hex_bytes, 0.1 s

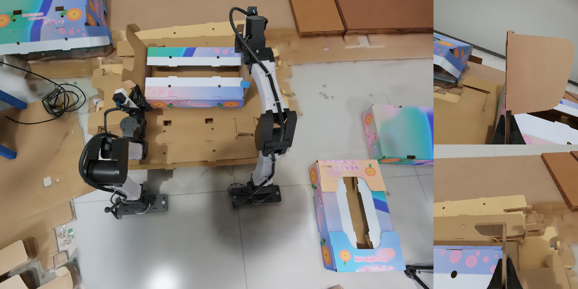R 131 720 719, -4 52 85, 100 1 4, 3. L -281 795 533, -8 -19 98, 94 -35 1, 3. Camera 1017, 3 93 36, 100 -3 0

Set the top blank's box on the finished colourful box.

8208007EA800800800FFF80A7FB7FE80A801805FFF
